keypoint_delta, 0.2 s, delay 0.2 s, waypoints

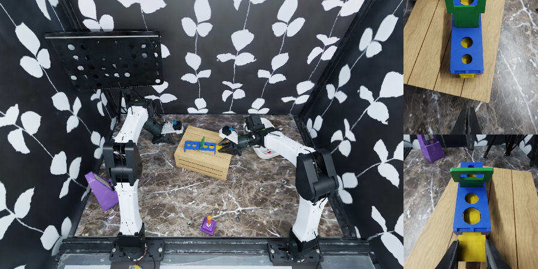R 94 723 509, -86 51 6, 8 1 100, 33. L -127 708 527, 60 79 -7, -9 -2 -100, 0. Camera 871, 1 78 63, 100 -1 0

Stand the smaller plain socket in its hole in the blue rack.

R499500500499499490501498511 L515478482489508498491507497
